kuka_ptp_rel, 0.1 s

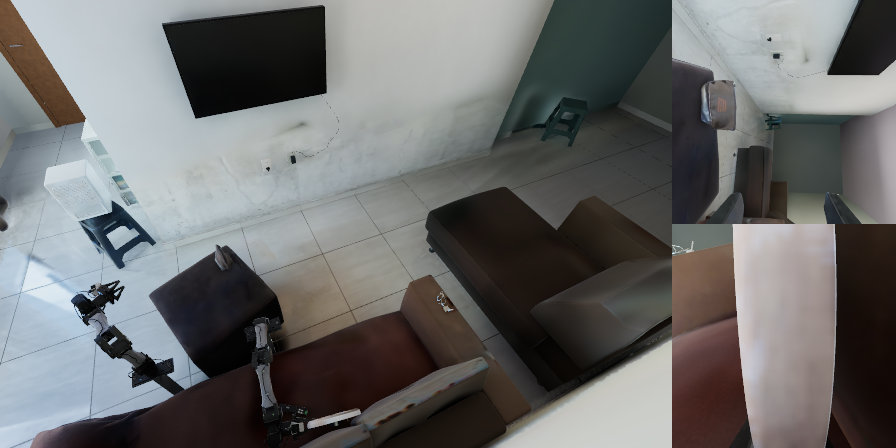R joints 173 153 129 -8 -83 -20, -602 -408 141, -23 -97 -5, -95 23 -22, 26. L joints 29 84 67 6 79 -79, 384 332 342, 63 -77 -5, 4 -4 100, 50. Camera -919 -391 1834, 62 -27 -74, -40 -92 0

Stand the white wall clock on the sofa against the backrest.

R: PTP_REL {A1 0.01, A2 -0.08, A3 -0.53, A4 1.08, A5 0.05, A6 0.32}
R: GRIP(0.0)
L: GRIP(50.1)
